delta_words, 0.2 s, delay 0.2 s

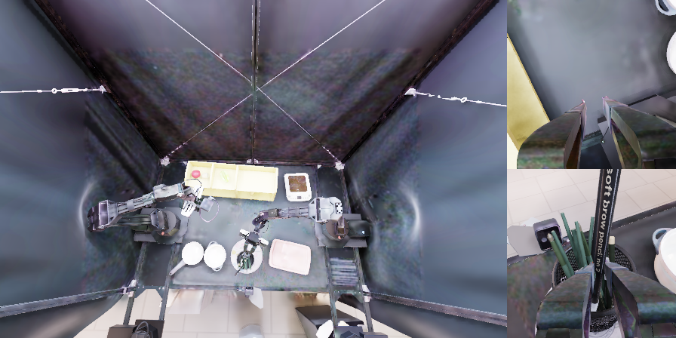R -15 1110 59, -40 40 -83, -90 -3 43, 5. L -250 1021 279, 20 98 -8, -35 0 -94, 14. Camera 1248, 2 90 44, 100 -2 0

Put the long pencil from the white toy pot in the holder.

R right 2 down 19 tipright 1 close 5 L right 0 tipaway 0 close 1
